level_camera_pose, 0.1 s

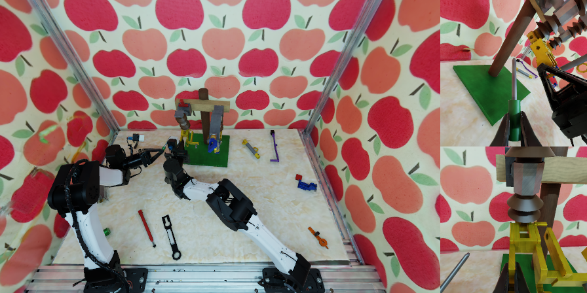R -178 623 550, 9 -11 99, 100 -2 -9, 6. L -283 667 535, 86 5 51, 46 -52 -72, 13. Camera 798, 0 76 65, 100 0 0
R456656388509489599600498491006 L429667384586505551546448428013

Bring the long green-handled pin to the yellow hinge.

R456656389510489599599496489000 L429667384586505551546448428000
